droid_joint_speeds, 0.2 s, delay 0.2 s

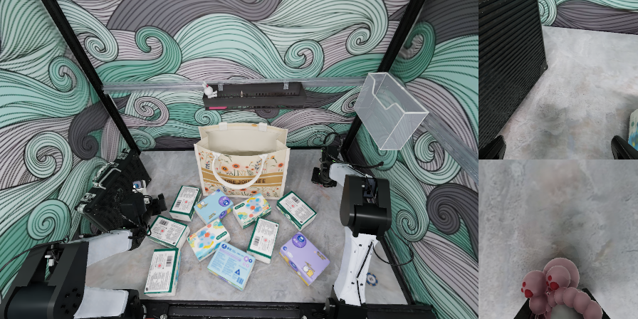R joints -8 128 90 -25 6 9, 519 -395 23, 45 -16 -88, -32 -95 1, 39. L joints 2 83 25 29 -13 -5, 377 352 96, 85 24 -47, 26 -96 -2, 94. Camera -65 -48 802, 68 4 -73, 2 -100 -4

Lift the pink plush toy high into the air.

[0.00, -0.02, 0.02, -0.04, 0.02, 0.02, 1.00, 0.00, 0.00, 0.00, 0.00, 0.00, 0.00, 0.00]
